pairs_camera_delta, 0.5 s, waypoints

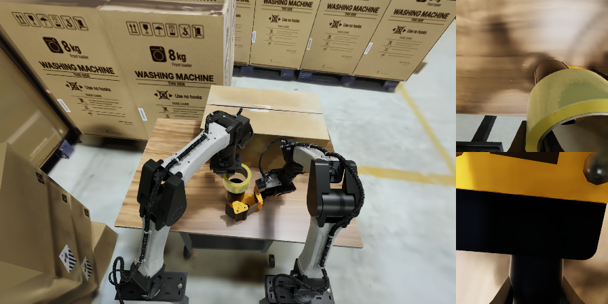R 186 162 866, -28 68 68, -31 -74 60, 36. L -10 83 763, -3 63 78, 100 3 1, 15. Camera 806, 2 -62 -78

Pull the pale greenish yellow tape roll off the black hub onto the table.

R: position x=+2 y=-2 z=+1 rotation rx=+0.2 ry=+0.8 rz=-0.1 grip=+36 | L: position x=-57 y=-7 z=+9 rotation rx=-0.2 ry=+0.2 rz=+0.2 grip=-15
